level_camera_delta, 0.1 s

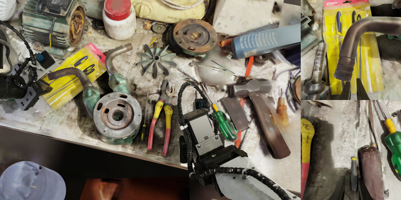R 118 790 208, 0 89 46, 100 -2 3, 21. L -275 770 348, 46 81 35, 59 1 -81, 10. Camera 806, 0 93 38, 100 0 0

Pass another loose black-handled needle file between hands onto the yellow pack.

R498500502501500500501 L500500500500500500499
